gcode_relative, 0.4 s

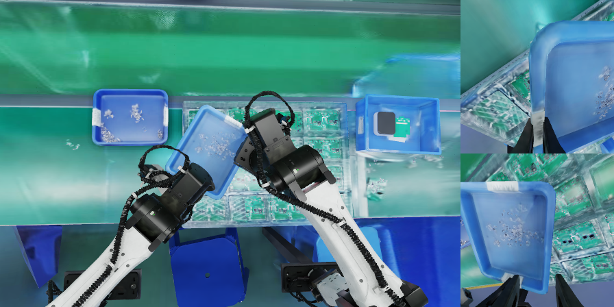R 347 -84 176, 14 25 -96, -48 -83 -28, 37. L 281 53 111, 24 -18 -95, 83 -48 30, 10. Camera 295 -2 816, 10 -7 -99, -1 -100 7

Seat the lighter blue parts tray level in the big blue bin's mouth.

T1 G91 G1 X-1.5 Y3.1 Z-31.6 A1.4 B0.0 C0.3 S35.9
T2 G91 G1 X0.0 Y0.0 Z0.0 A0.0 B0.0 C0.0 S0.0
